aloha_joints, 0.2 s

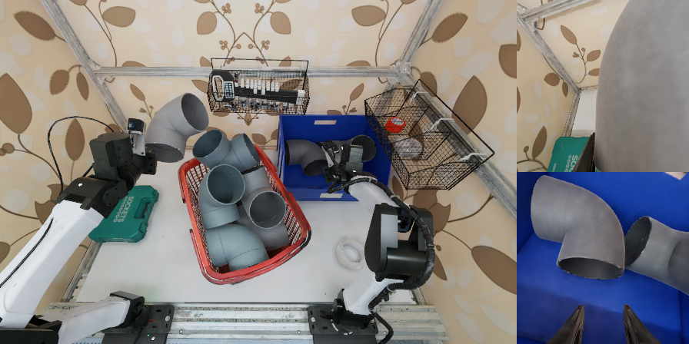R joints -6 102 69 -7 -6 -25, 499 -336 153, 77 4 -63, 26 -93 26, 37. L joints -12 71 73 -26 -23 8, 392 290 351, 90 20 -39, 9 -95 -29, 10. Camera -54 -59 799, 63 1 -78, 0 -100 -1
[-0.213, 1.247, 1.269, -0.457, -0.394, 0.136, 0.11, -0.097, 1.776, 1.212, -0.128, -0.108, -0.442, 0.39]

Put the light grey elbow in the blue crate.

[-0.264, 1.219, 1.342, -0.434, -0.463, 0.098, 0.00, -0.107, 1.693, 1.244, -0.229, -0.161, -0.364, 0.38]
